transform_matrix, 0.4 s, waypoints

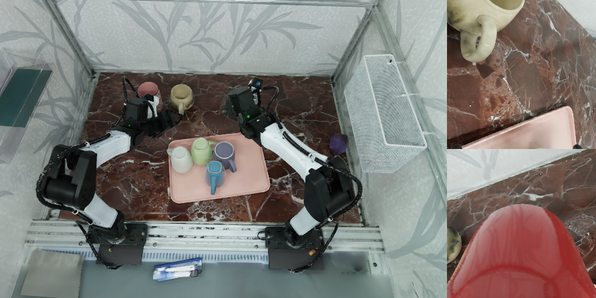R 410 -113 216, 78 5 -62, -17 -94 -29, 86. L 397 136 127, 59 -57 -57, 3 -69 72, 74. Camera -163 -46 989, 46 -1 -89, 2 -100 2
right matrix: 0.597 -0.173 0.783 0.410 -0.333 -0.942 0.046 -0.113 0.730 -0.288 -0.620 0.216; gripper: 0.086
left matrix: 0.810 0.030 0.585 0.397 0.440 -0.690 -0.575 0.136 0.387 0.724 -0.572 0.127; gripper: 0.074

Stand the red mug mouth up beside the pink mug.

right matrix: 0.576 0.052 0.816 0.452 -0.504 -0.763 0.404 -0.038 0.644 -0.644 -0.413 0.241; gripper: 0.045
left matrix: 0.822 -0.044 0.568 0.376 0.488 -0.461 -0.741 0.136 0.294 0.886 -0.357 0.162; gripper: 0.076
